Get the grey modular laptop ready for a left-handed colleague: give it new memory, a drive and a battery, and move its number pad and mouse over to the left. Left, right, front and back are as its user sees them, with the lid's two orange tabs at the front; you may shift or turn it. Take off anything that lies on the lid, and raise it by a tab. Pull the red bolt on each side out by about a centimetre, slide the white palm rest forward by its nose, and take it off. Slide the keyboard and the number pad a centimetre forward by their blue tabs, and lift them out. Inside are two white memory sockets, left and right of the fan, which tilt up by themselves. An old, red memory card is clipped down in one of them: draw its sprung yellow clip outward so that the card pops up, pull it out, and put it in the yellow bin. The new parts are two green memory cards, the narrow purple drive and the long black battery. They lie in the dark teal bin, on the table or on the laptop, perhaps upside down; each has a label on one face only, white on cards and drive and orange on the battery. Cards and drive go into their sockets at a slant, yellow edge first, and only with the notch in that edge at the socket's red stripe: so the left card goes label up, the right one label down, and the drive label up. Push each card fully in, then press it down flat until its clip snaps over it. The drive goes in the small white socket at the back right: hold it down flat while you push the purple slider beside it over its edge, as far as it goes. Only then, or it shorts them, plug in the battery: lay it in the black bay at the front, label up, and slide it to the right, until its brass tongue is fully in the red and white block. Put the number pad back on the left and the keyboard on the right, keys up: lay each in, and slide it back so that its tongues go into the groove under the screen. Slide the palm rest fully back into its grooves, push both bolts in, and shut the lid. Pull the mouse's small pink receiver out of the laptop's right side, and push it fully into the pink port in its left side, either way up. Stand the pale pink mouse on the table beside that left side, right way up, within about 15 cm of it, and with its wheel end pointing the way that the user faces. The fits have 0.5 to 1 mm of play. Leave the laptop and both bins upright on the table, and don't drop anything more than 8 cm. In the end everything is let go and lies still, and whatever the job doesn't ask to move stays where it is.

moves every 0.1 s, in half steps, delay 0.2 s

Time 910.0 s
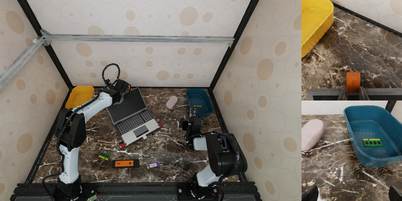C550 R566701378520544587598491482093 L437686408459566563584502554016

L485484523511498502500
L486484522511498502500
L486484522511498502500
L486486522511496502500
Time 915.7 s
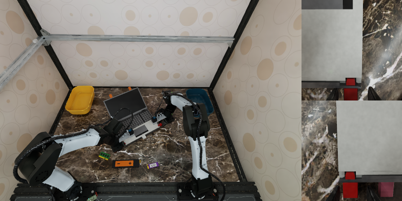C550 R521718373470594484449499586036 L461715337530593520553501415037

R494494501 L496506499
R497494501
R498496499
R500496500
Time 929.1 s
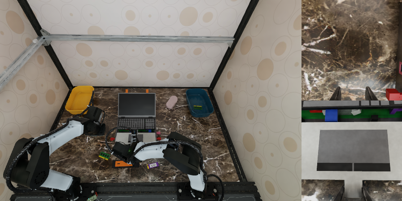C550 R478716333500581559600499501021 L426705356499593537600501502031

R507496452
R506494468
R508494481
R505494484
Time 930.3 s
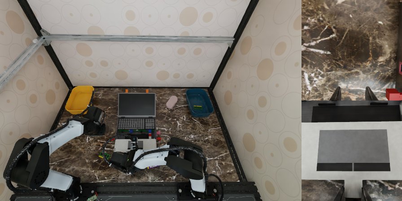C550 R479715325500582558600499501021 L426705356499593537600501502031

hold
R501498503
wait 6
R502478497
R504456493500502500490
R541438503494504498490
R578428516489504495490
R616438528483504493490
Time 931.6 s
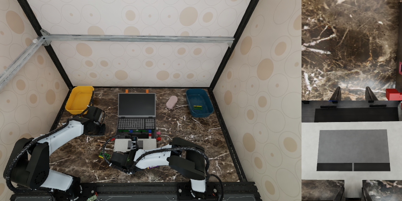C550 R480711324500582557600500501021 L426705356499593537600500502031

R646460536478504490490
R656484533475498491490
R651496530476492493490
R641502530481486500490
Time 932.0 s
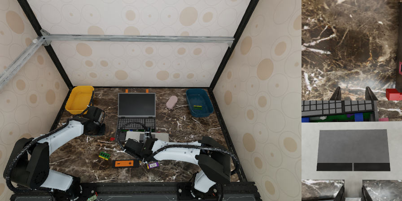C550 R503700331504586552600499493021 L426705356499593537600501502031

R631504534486480503490
R624512536495476504490
R616516545503472507490
R604532549511468505490
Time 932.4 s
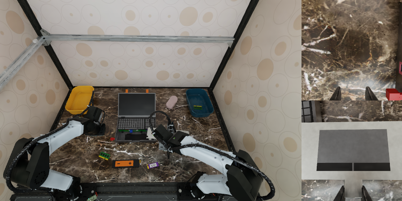C550 R533700336507589544599498488021 L426705356499593537600501502031

R596544558516466505490
R557558555517466504490
R526562558518466505490
R491548557520468506490
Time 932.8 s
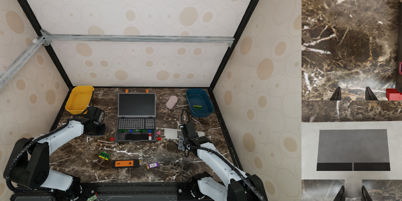C550 R557710338507590543599498487021 L426705355499593537600501502031

R481532554522474507490
R478514555523482508490
R482516541517486507490
R486512532511490505490
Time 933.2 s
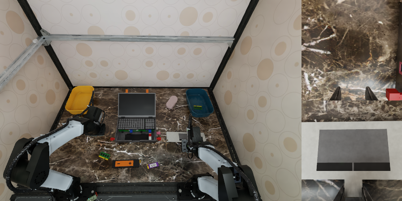C550 R557718340502589546600499497021 L426705355499593537600501502031

R488506521507492504490
R487504516504492505490
R490504512502494504490
R490504512502494504490
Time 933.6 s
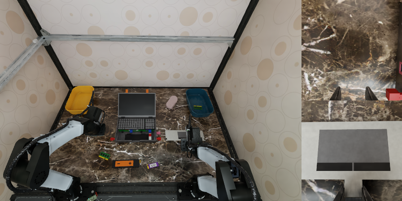C550 R556720344501587550600499500021 L426705355499593537600501502031

R490504512502494504490
R489504509502494504490
R492504504501496503490
R494504501
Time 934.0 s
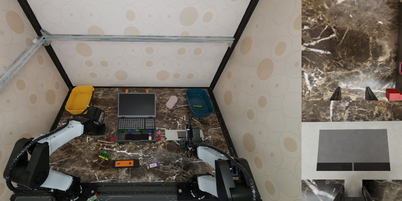C550 R556720345499586551600500501021 L426705355499593537600501502031

R496504499
R497504498
R498504496
R498504496
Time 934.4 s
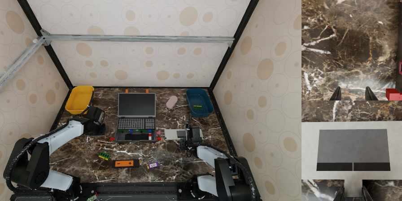C550 R555720346499585552600500502021 L426705355499593537600501502031

R498504496499500502517
R498502496499500502517
R501504496497500501513
R502504494
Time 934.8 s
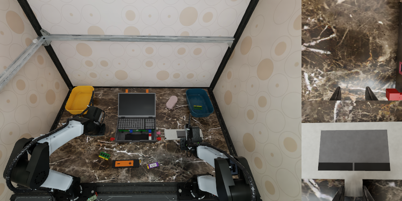C550 R555720346497585552600501503037 L426705355499593537600501502031

R502504494
R502504494
R502504494 L544500503
R502504494 L588498508497500501500
R502488489 L634494514496500499500
R502472487 L652492521496494499500
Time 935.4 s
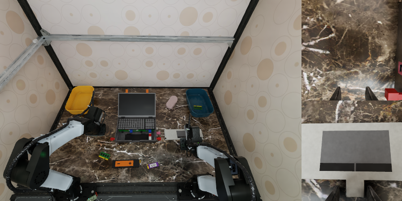C550 R555720346497585552600501503037 L431705355500593536600500500031

R501458484 L647496520496488502500
R502442494 L640504516497486505500
R486432500501488498500 L612516512498486506500
R469428499498474499500 L585526508498486506500
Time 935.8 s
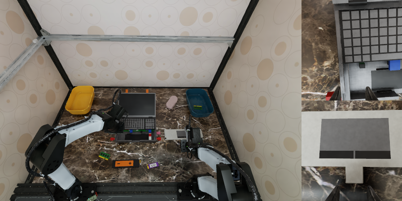C550 R555718341498588547600501503037 L460704359503594534600498497031

R451436491492462497500 L539522506500486507500
R437444483489452498500 L511514505500488507500
R453458488494464498500 L492504504501492506500
R473470497500478500500 L491502506501494506500
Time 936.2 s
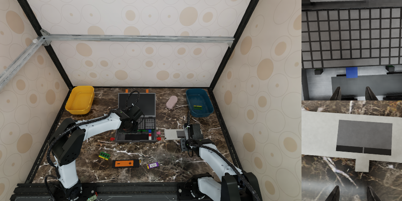C550 R551711339494590543599500514037 L472707359501594533600499499031

R488476507504490501500 L493502507501496506500
R490472515508494503500 L494502506501496506500
R488470521512494503500 L497502505
R489468524512496503500 L496504502
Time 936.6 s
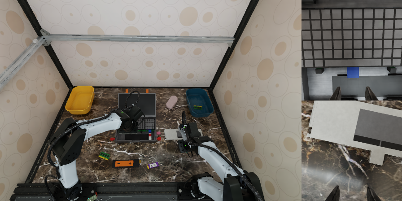C550 R548710335491593535597500524037 L471707359500594533600500502031

R489472524512496503500 L497504501
R492480519509498504500
R496490509
R498496506
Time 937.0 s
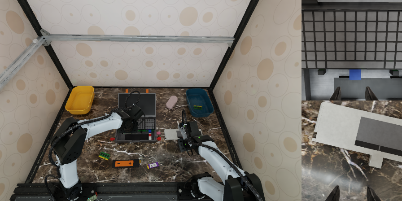C550 R547707337489592539597500526037 L470707360497594533600502503031

R498496506
R501498506
R501500503
R501500503
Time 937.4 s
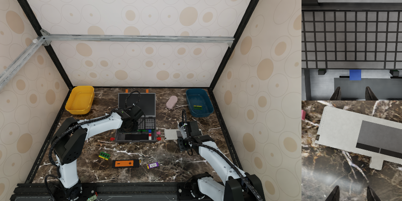C550 R546707338489591540596500526037 L470707360497594533600502503031

hold
hold
hold
hold
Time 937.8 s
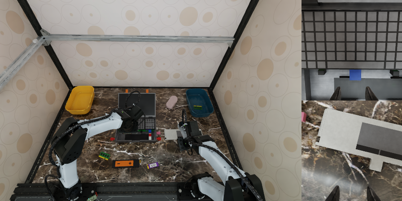C550 R546706338488591541596500526037 L470707360497594533600502503031

L504520505503502499500
L505540511504500498500
L505548511
L499552504
L498534499
L498520499
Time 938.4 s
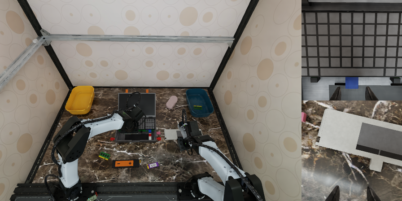C550 R546706338488591541596500526037 L472712361498594534600501503031

L498510499
L495512497
L493512496
L494512494
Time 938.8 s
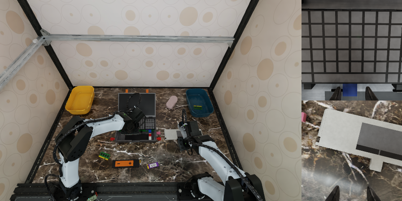C550 R546706338488591541596500526037 L472713362499594535600500503031

L494510494
L495506497
L497502501
L500500500
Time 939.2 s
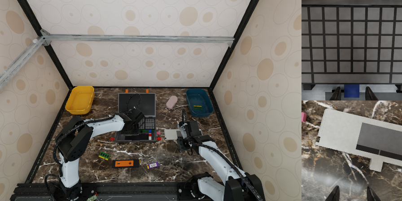C550 R546706338488591541596500526037 L472715361498594535600500503031

hold
hold
L498500499500500500477
L498500499500500500477
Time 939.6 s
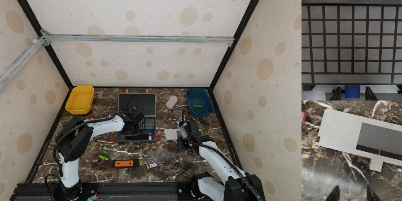C550 R546706338488591540596500526037 L472715361498594535600500503031

L500500500500500500488
L500500500500502500491
L500498500500502500491
L500500500500500500491
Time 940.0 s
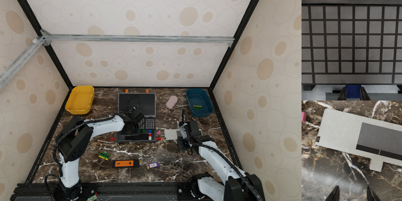C550 R546706338488591540596500526037 L471715361498594535600501503018

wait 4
L500500493
L501500484
L498500477
L497500472
L498478470
L498456470
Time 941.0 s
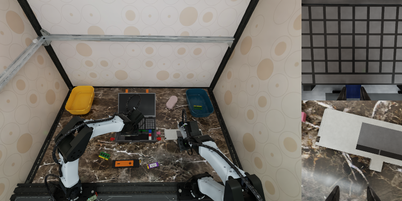C550 R546706338488591540596500526037 L471715361499593537600500503018

L476442467494500501490
L457430471
L410428469497498498490
L372436466494498498490
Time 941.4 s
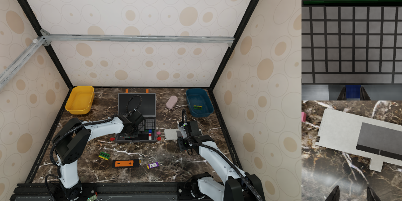C550 R546706338488591540596500526037 L469711356497594535600502502018

L347450459491500499490
L347456457491504499490
L355470455492508497490
L358480454493512496490
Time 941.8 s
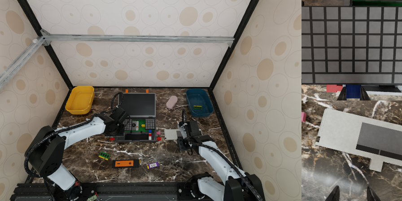C550 R546706338488591540596500526037 L445703351495594533600503507017

L368512456493514496490
L376536459496516495490
L422562473499518494490
L461572494505518492490
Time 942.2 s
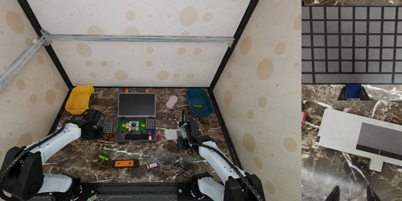C550 R546706338488591540596500526037 L421704345493596529599504510017

L500554519513518492490
L512538532515514491490
L515522539517510492490
L513518535514506493490
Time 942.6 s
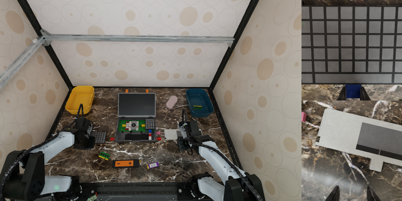C550 R546706338488591540596501526037 L412717338495597523600504505018

L509512523509504494490
L508506513504502493490
L507504504
L506502502
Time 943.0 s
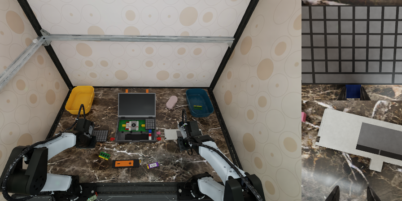C550 R546706338488591540596501526037 L412719342497595530600503503017

L506502502
L506502502
L506502502
L504500501
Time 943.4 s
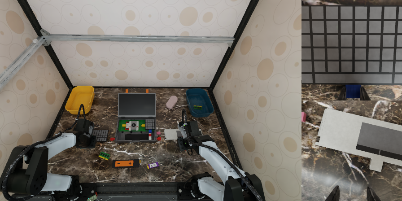C550 R546706338488591540596501526037 L413720342497595530600502503017

hold
hold
hold
L501500498500500500517
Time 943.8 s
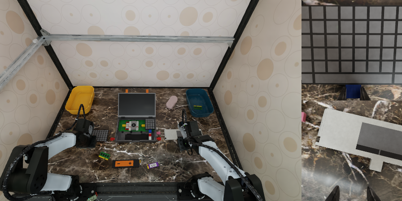C550 R546706338488591540596501526037 L413720342498595530600501503017

L501500498500500500517
L501500498500500500513
hold
hold
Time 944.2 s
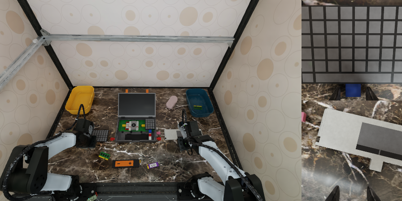C550 R546706338488591540596501526037 L413720342499595530600501502033

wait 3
L499480497
L499460494
L503442495
L508430503
L549436516
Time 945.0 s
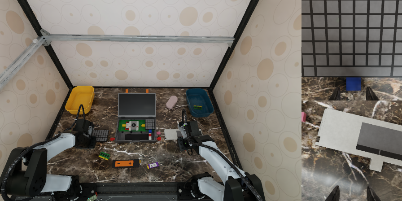C550 R546706338488591540596501526037 L413718340498596529600501502033

L591446522
L632458529497496501500
L642466539496488502500
L646472544499482504500
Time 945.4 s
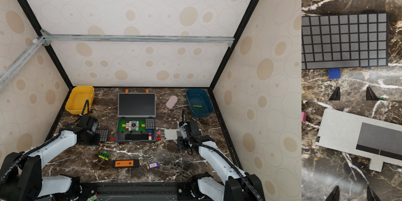C550 R546706338488591540596501526037 L427709343502596529600499495033

L648474545504478505500
L649478546507478504500
L648482547508480505500
L648486547509480504500
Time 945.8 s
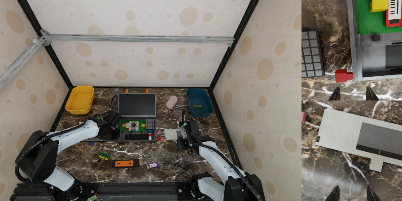C550 R546706338488591540596501526037 L455706348501596527600500495033

L648490547511482505500
L646496544512484503500
L644500542511486505500
L618504535508488505500
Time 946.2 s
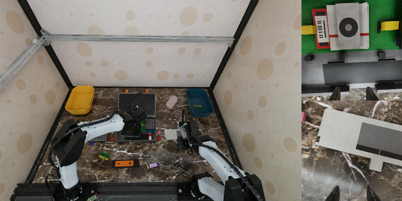C550 R546706338488591540596501526037 L483706355501595530600499498033

L594506531506490506500
L543502519504490508500
L509498511503492509500
L488496504503492509500
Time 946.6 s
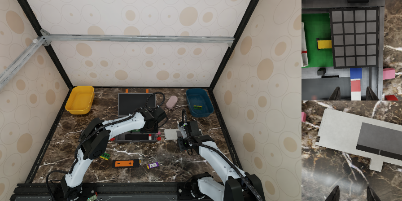C550 R546706338488591540596501526037 L503708360502594533600498500033

L491494506504494508500
L495494508505496503500
L499494509505496503500
L500496507505496503500
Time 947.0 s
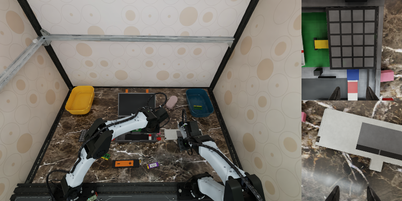C550 R546706338488591540596501526037 L501708360499595532600500502033

L501496506
hold
hold
hold
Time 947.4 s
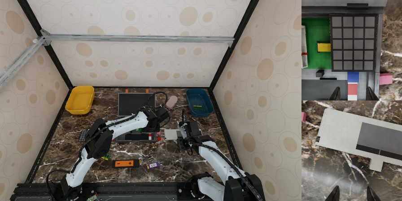C550 R546706338488591540596501526037 L501707361498594534600501503033

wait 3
L502520501501502498500
L502540504502502497500
L502550504
L499552502
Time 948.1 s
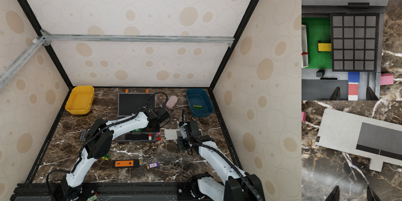C550 R546706338488591540596501526037 L502708361498594535600501504033

L502534504
L501520503
L499512502
L497512501
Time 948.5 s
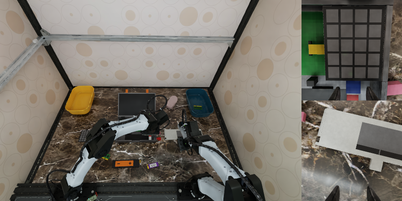C550 R546706338488591540596501526037 L502714361498594535600501504033

L496512499
L494512498
L494510498
L496506499
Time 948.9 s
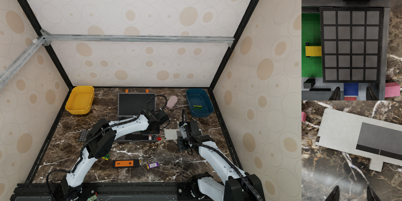C550 R546706338488591540596501526037 L502714361499594535600500504033

hold
hold
hold
hold
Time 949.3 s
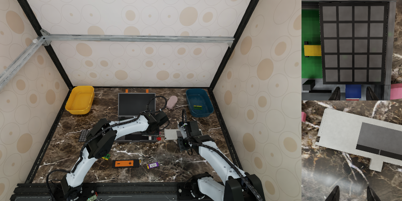C550 R546706338488591540596501526037 L502715361498594535600501503033

L500498500501500498475
L500498500501498498475
L500496500501498498487
L501494498501500498492
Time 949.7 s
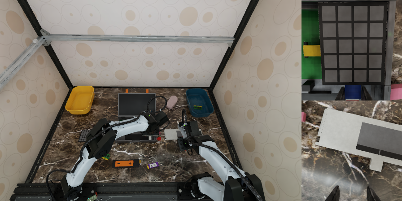C550 R546706338488591540596501526037 L502716361498594535600501503019

L500496500501498498492
L500496500501498498492
L500496500
L500496500
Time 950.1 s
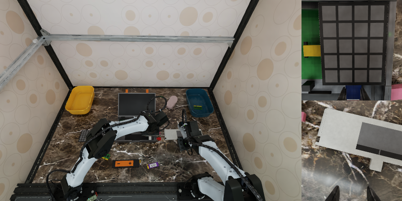C550 R546706338488591540596501526037 L502716361498594535600501503017

L500496500
L500496500
L500496500
L500496500
L500496500
L500496500
